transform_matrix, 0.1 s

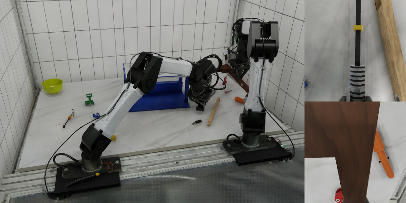R 308 -400 147, 0 0 -100, 14 -99 0, 12. L 283 -216 47, 32 -38 -87, -71 -70 4, 16. Camera -759 259 685, 85 -19 -49, -22 -98 0
right matrix: 0.991 0.137 -0.001 0.308 0.137 -0.991 0.002 -0.400 -0.001 -0.002 -1.000 0.147; gripper: 0.012
left matrix: 0.625 -0.713 0.318 0.283 -0.607 -0.700 -0.376 -0.216 0.490 0.042 -0.870 0.047; gripper: 0.016

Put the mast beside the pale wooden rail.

right gripper: 0.000
left matrix: 0.625 -0.713 0.318 0.288 -0.631 -0.701 -0.331 -0.209 0.459 0.006 -0.888 0.020; gripper: 0.000
